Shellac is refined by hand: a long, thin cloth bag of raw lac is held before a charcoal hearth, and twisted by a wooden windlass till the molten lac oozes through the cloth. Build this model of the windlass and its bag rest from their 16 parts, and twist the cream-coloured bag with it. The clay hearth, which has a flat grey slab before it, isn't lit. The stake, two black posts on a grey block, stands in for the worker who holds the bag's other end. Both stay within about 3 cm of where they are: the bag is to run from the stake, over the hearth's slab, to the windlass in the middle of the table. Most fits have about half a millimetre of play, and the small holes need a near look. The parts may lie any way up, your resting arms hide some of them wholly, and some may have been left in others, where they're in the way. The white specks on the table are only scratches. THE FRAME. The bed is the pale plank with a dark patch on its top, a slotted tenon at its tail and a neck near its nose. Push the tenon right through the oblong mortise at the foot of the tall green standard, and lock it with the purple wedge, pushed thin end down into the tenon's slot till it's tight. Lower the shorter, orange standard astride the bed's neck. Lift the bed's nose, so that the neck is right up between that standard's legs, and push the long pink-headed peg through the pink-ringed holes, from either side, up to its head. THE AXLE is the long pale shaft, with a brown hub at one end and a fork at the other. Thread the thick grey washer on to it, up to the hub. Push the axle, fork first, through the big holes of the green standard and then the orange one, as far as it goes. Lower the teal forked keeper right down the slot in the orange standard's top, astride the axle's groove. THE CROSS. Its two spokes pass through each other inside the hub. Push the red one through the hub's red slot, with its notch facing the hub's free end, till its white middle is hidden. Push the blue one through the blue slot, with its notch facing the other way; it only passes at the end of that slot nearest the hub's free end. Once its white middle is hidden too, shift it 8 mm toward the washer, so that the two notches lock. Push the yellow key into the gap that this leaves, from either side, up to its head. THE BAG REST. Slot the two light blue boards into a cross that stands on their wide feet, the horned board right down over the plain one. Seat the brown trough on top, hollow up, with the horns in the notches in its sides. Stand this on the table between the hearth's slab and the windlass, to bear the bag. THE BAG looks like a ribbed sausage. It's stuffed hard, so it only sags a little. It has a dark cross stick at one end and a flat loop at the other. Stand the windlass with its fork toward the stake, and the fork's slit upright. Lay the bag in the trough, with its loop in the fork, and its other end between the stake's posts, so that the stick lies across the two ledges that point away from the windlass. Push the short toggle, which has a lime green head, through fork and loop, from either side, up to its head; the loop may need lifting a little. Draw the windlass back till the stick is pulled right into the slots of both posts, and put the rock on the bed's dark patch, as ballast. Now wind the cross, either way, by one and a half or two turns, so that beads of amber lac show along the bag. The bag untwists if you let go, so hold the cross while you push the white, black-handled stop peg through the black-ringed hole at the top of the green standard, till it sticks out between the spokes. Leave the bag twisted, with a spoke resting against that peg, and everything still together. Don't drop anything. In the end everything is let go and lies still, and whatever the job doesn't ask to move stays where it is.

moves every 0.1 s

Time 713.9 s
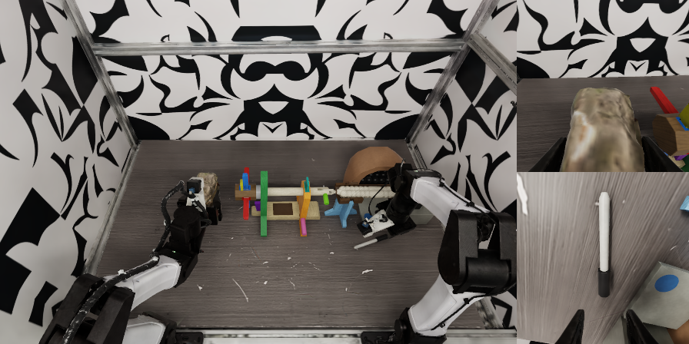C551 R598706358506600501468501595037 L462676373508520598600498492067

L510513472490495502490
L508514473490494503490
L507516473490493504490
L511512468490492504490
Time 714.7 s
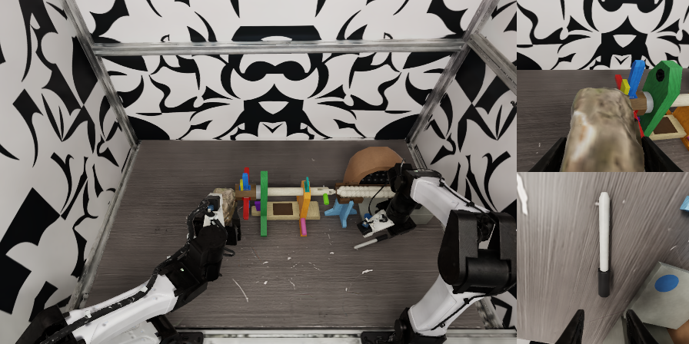C551 R598706358506600501468501595037 L477671355510524597600496491067

L508496479495493504490
L504496480495491505490
L503499478495489507490
L509497471495490508490
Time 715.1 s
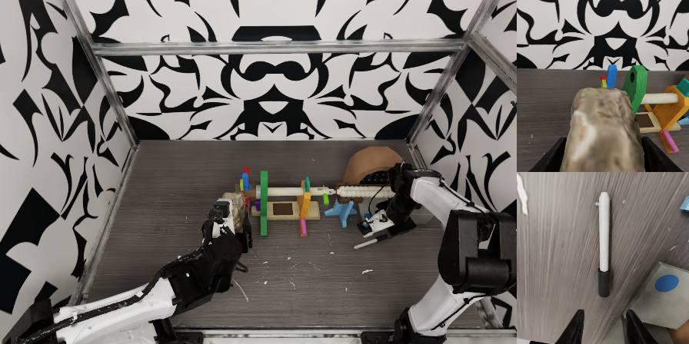C551 R598706358506600501468501595037 L485665347511524596599492491067

L506500478496492508490
L504505480496490510490
L505510480496488512490
L512509475497489513490
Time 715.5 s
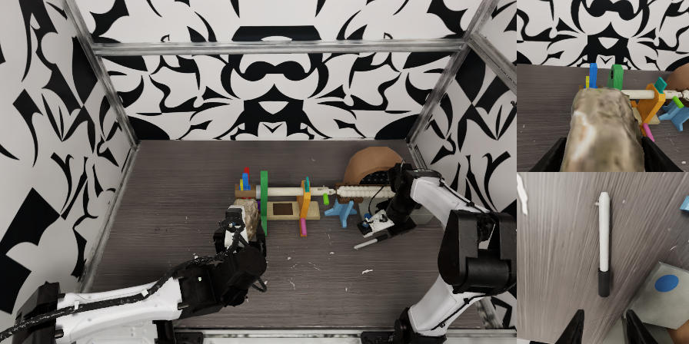C551 R598706358506600501468501595037 L494661339511527596599489491067

L507509480498491512490
L503518488500490512490
L503527495501489514490
L511532496502489515490
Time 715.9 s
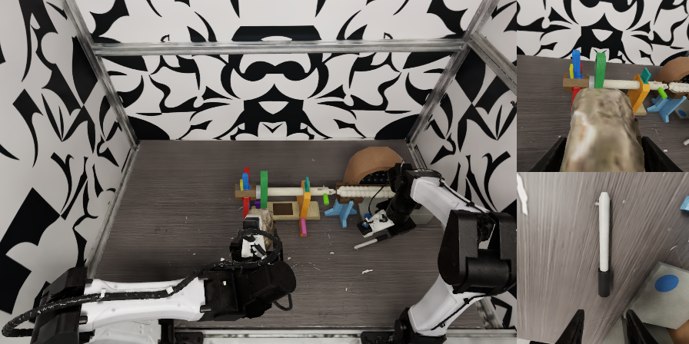C551 R598706358506600501468501595037 L502665334510530595599487493067

L514537501502492514490
L509537507504492513490
L505538514505492512490
L498530512505492511490
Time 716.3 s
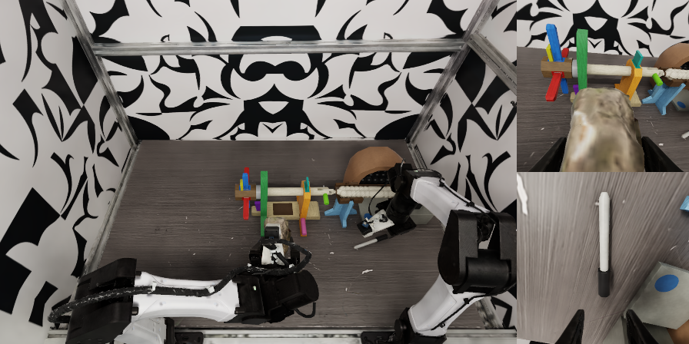C551 R598706358506600501468501595037 L512675335510531594599488494067

L496535514505493512490
L496539515504493513490
L499548518504494515490
L495543514503494516490
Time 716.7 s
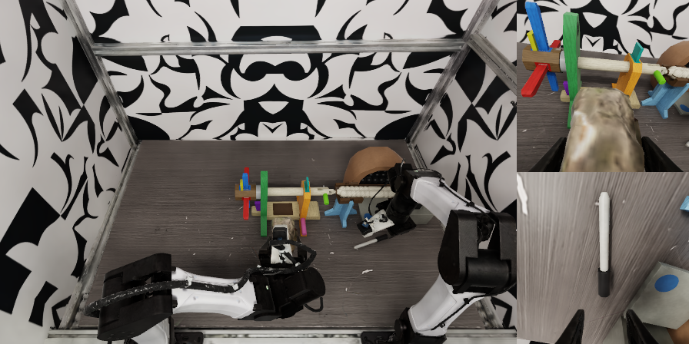C551 R598706358506600501468501595037 L517683339508529595599487496067

L495543513502495515490
L496540513502495513490
L497543514501495513490
L496542512500496514490
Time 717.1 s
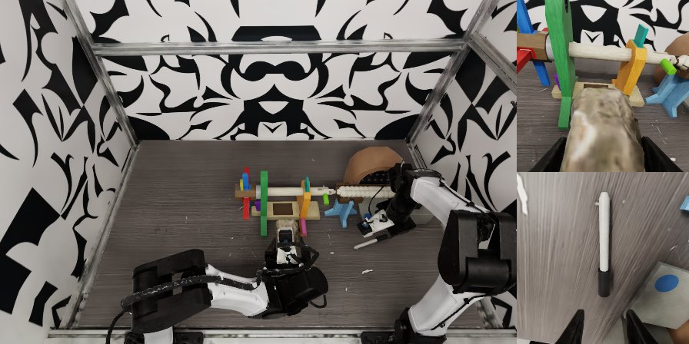C551 R598706358506600501468501595037 L520692343507528596599488497067

L494532509500496513490
L494524510501496512490
L493520511501496512490
L492521512501496512490
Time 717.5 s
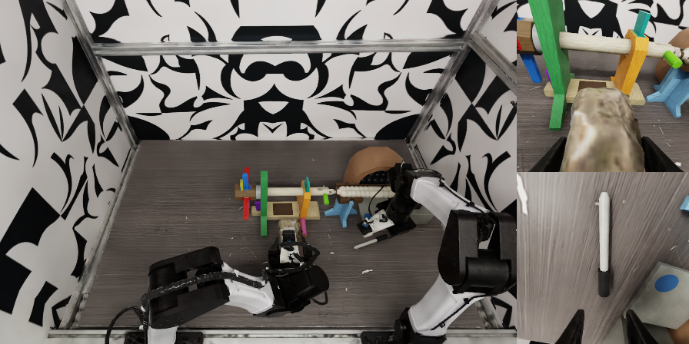C551 R598706358506600501468501595037 L523696346507527596599488496067

L490522511500496513490
L489522509499496513490
L490522509499496513490
L490522509499496513490
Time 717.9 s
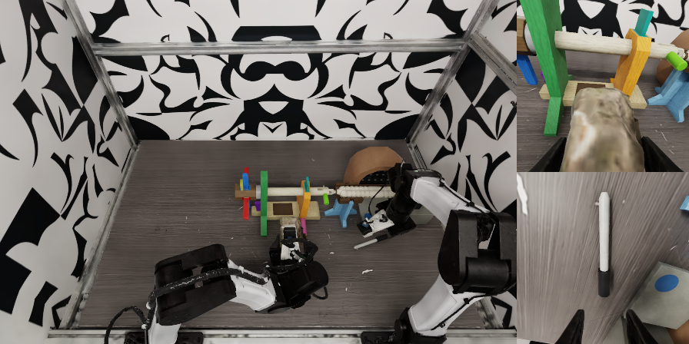C551 R598706358506600501468501595037 L523697349506527596599487497067

L489523508499496513490
L488523505499497514490
L487521502498497513490
L487520501498497513490
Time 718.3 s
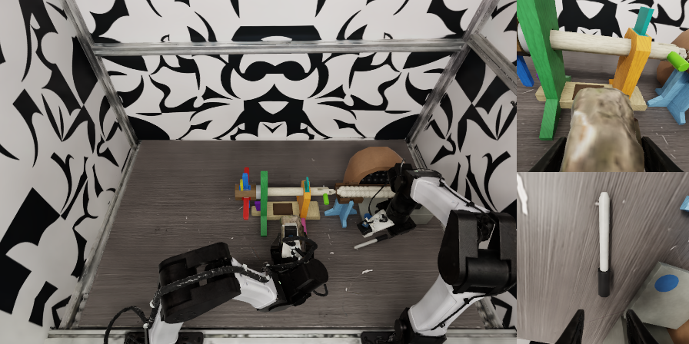C551 R598706358506600501468501595037 L524698350507526596599487496067

L486520501498496513490
L486520501498496513490
L486518500498496513490
L487513500499496511490
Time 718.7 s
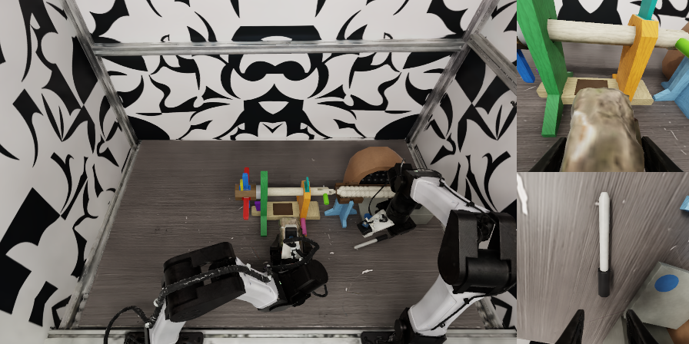C551 R598706358506600501468501595037 L523702350505528596600493497067

L489507500500497508490
L492502500501497505490
L494501500501498503490
L496500500
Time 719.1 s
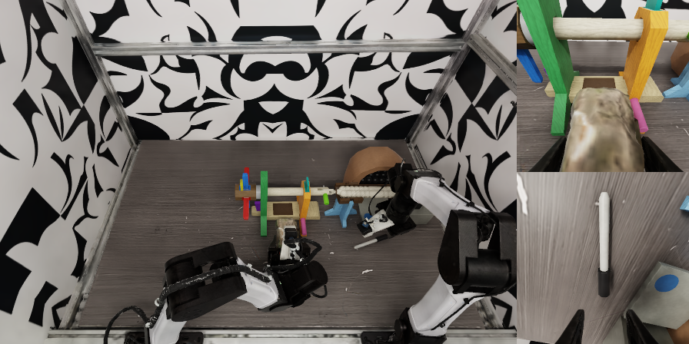C551 R598706358506600501468501595037 L521702350501528596600498499067

hold
hold
hold
hold
L499502504
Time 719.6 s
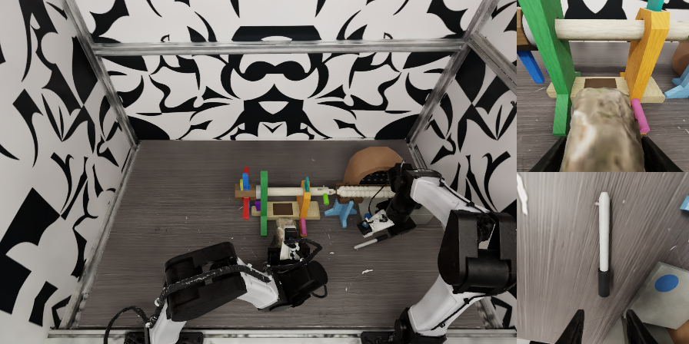C551 R598706358506600501468501595037 L521702350501528596600499500067

L498502508500499500490
L497502516
L498501522
L502499526
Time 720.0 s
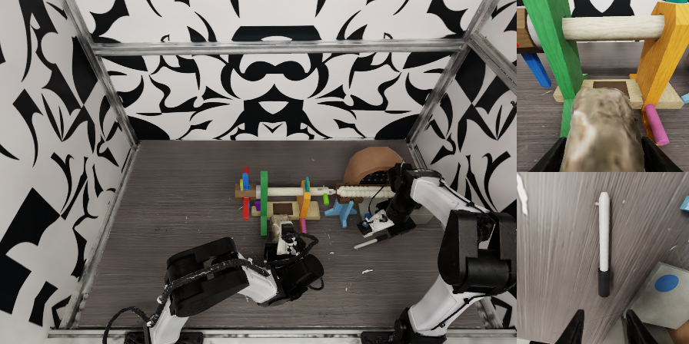C551 R598706358506600501468501595037 L517704356495528596600503504067

L507497527500502496490
L512496526500504495490
L516495525500505495490
L515496525500506495490
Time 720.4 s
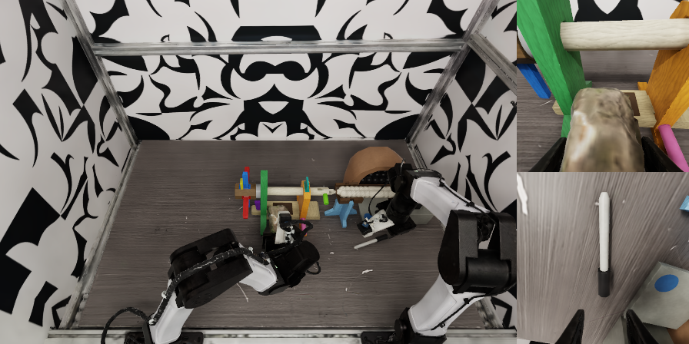C551 R598706358506600501468501595037 L516704364492527596600504507067

L514496527500506495490
L514496526500506494490
L515495524500507494490
L515494519500507494490
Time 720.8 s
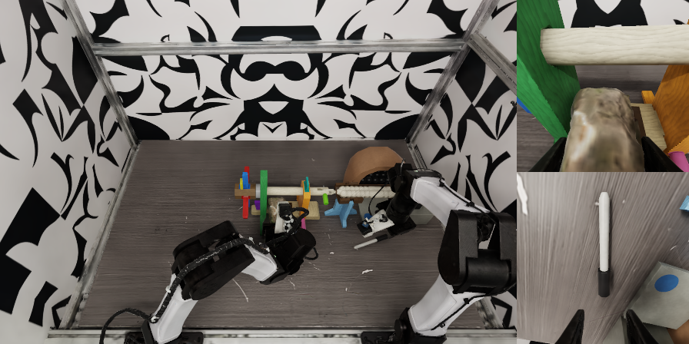C551 R598706358506600501468501595037 L515704372492528596600504507067

L515494516500507494490
L515494514501506494490
L515494513501506494490
L515494512501506493490
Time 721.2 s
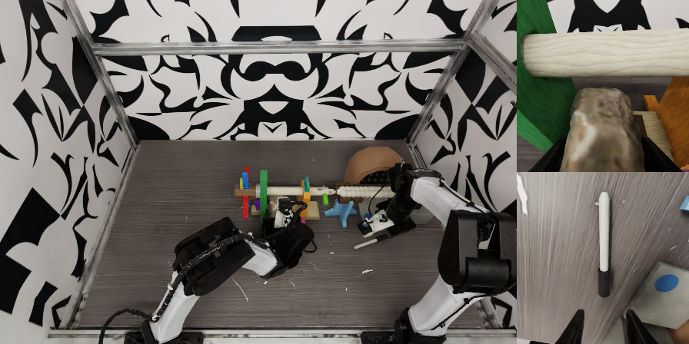C551 R598706358506600501468501595037 L515705375492529596600505506067

L515493512501506493490
L515495510501506493490
L515498509502506493490
L515498506502506493490
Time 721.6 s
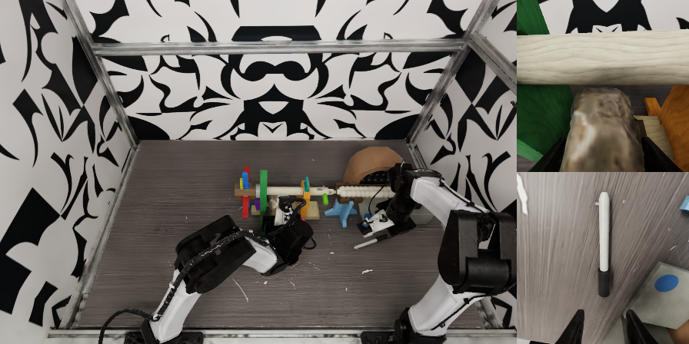C551 R598706358506600501468501595037 L515705378493528596600505506067

L514497505501506493490
L514497504501506494490
L513497503500506494490
L513497503500506494490
